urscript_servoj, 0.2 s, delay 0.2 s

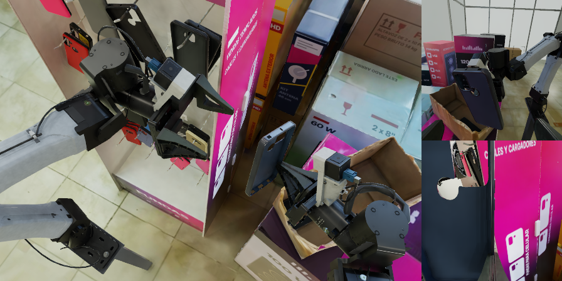R joints 25 79 46 25 -46 7, 310 -31 268, 32 94 -9, 92 -33 -22, 2. L joints -12 70 55 18 73 -5, 264 88 362, 8 -100 1, -100 -8 5, 91. Camera 65 -33 809, 37 24 -90, 54 -84 0
servoj([0.4407, 1.3816, 0.8092, 0.4444, -0.8010, 0.1293]) # right
rq_move(249) # right
servoj([-0.2116, 1.2242, 0.9532, 0.3163, 1.2819, -0.0904]) # left
rq_move(3) # left

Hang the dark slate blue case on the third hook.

servoj([0.4352, 1.4476, 0.8064, 0.6498, -0.9717, 0.1122]) # right
rq_move(255) # right
servoj([-0.2980, 1.2686, 0.9823, 0.2823, 1.2606, -0.0163]) # left
rq_move(0) # left
